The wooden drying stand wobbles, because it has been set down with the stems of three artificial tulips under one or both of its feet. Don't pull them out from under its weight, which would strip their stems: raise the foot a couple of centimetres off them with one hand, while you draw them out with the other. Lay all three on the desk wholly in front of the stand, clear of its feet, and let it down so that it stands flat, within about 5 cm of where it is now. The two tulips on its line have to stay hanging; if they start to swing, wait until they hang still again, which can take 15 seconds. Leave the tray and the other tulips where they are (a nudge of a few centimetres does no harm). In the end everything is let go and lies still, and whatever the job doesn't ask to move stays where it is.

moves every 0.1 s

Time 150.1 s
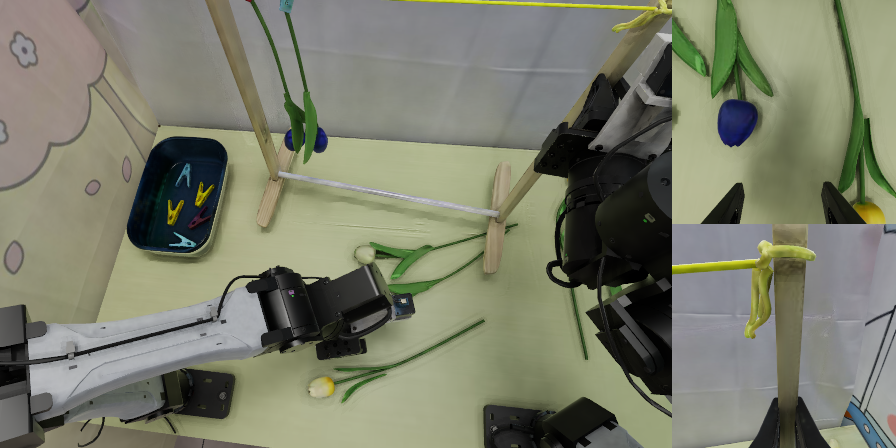C568 R562584319526502597597496474012 L499668271529596505514501401056

L520498522500504497500
L518499519500503497500
L515500517500502498500
L514500515
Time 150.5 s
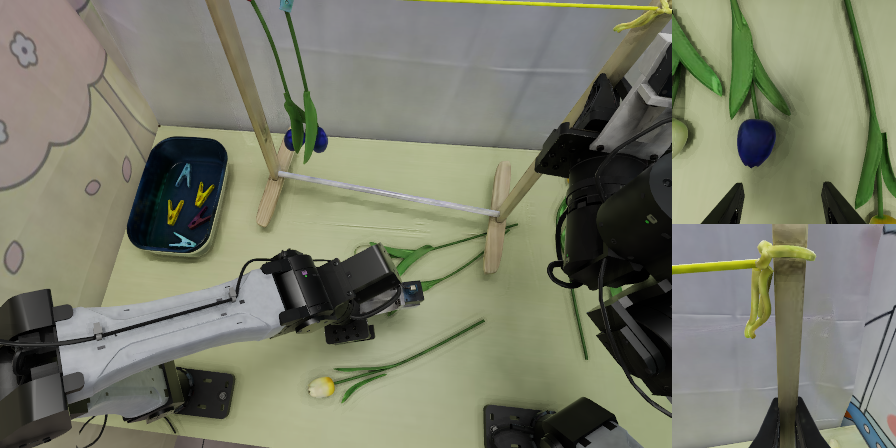C568 R562584319526502597597496474012 L502668275529596504512501401056

L513500514
L513499514
L512500514
L513500514500501498500
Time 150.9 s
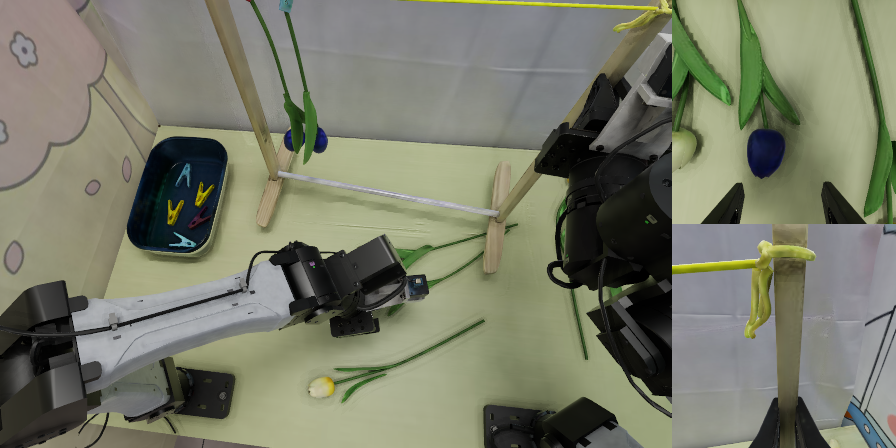C568 R562584319526502597597496474012 L504669278529596504511501401056

L510500511
L509499509
L508498508
L508498507
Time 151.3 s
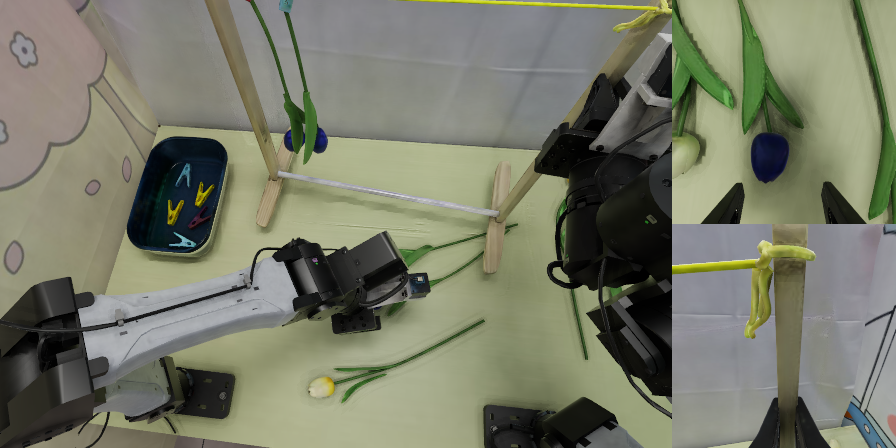C568 R562584319526502597597496474012 L505669279529596504510501401056

L508498507
L507499507
L507499507
L507499507
L507499507
L507499507
L506499506
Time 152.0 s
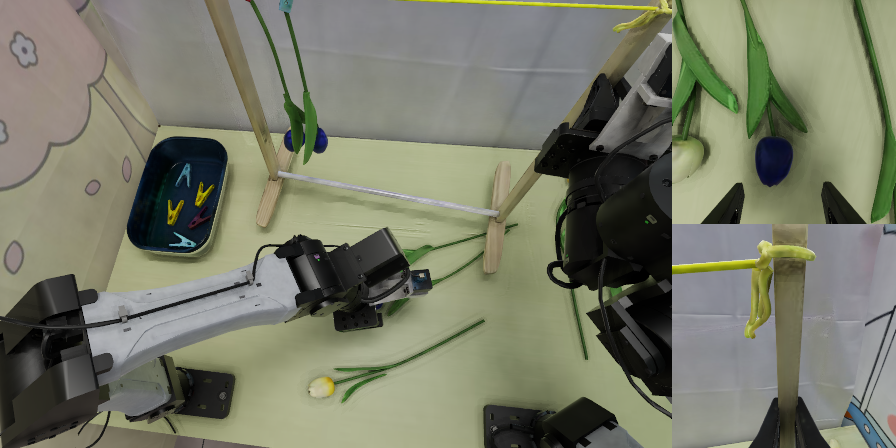C568 R562584319526502597597497474012 L505669280530595504510501401056

L504500503
L502500501
hold
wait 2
L502509503500501500500
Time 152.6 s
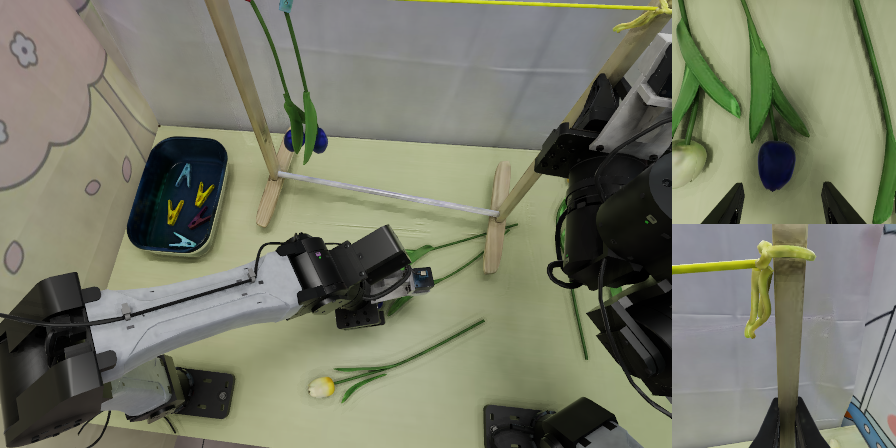C568 R562584319526502597597497474012 L506669280531595504510501401056

L503517505
L504527505500502500500
L504532503
L501529500
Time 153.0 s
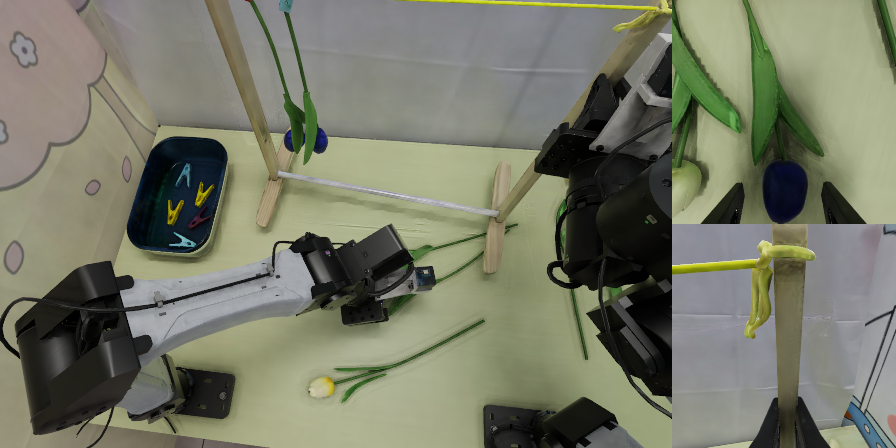C568 R562584319526502597597497474012 L508675282531595504509501400056

L500523499
L499513499500501500495
L498507498500501500495
L496506497499501501494
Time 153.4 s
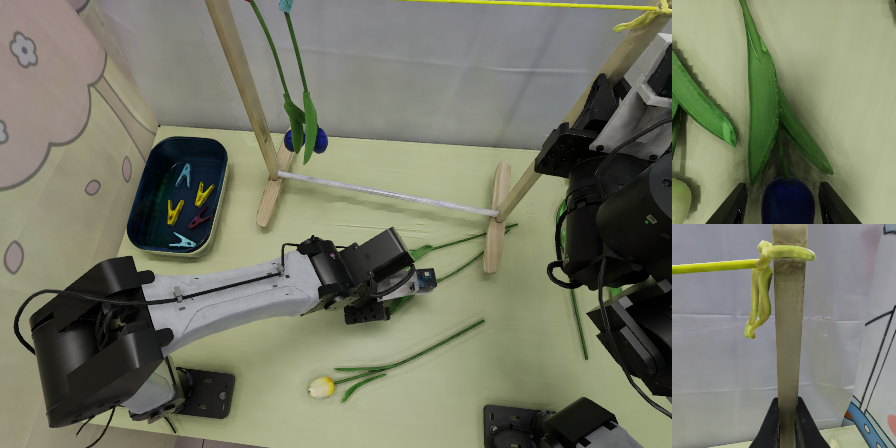C568 R562584319526502597597497474012 L510678283533594504508501400051

L494507496499500502494
L493507496499500502494
L493507497499500502494
L493507497499500502494
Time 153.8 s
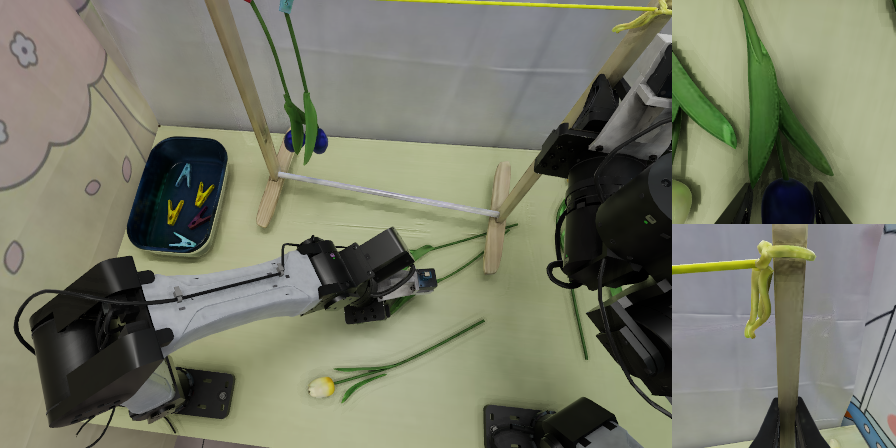C568 R562584319526502597597496474012 L510678283533594504508501400043

L493507496499500502494
L493507496499500502494
L493507496499500502494
L492508496499500502495
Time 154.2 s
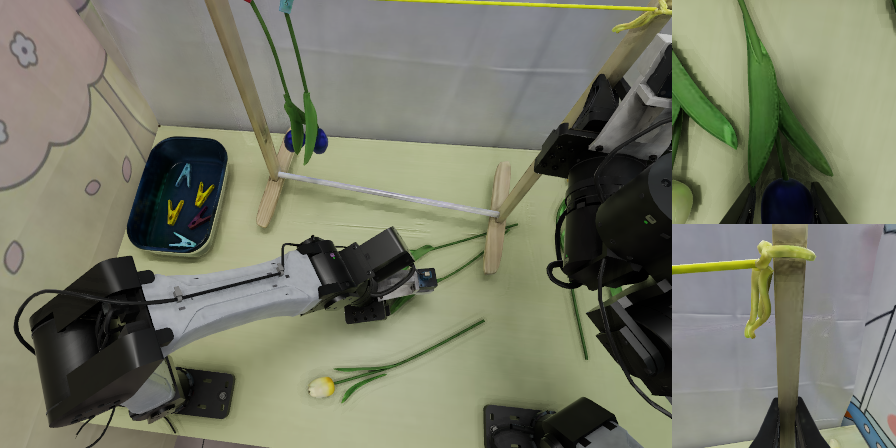C568 R562584319526502597597496474012 L510678283533594504508501400040

L492508496499500503495
L486502493499502504507
L479497490499504505500
L465498484499508505500
